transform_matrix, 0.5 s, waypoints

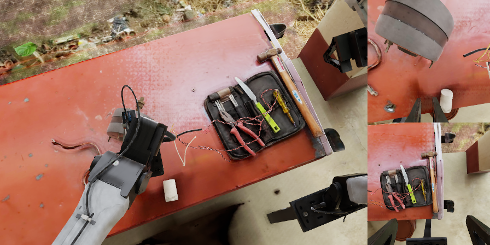R 272 -352 297, 43 2 -90, -1 -100 -2, 92. L 251 124 120, 36 -6 -93, -15 -99 1, 16. Camera 48 89 826, 34 -12 -93, -34 -94 0
right matrix: 0.903 -0.011 0.429 0.272 -0.020 -1.000 0.015 -0.352 0.428 -0.022 -0.903 0.297; gripper: 0.092
left matrix: 0.920 -0.145 0.363 0.251 -0.131 -0.989 -0.063 0.124 0.368 0.010 -0.930 0.120; gripper: 0.016

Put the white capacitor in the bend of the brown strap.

right matrix: 0.903 -0.011 0.429 0.272 -0.020 -1.000 0.015 -0.351 0.428 -0.022 -0.903 0.297
left matrix: 0.913 -0.143 0.382 0.166 -0.131 -0.990 -0.058 0.094 0.386 0.003 -0.923 0.089; gripper: 0.068
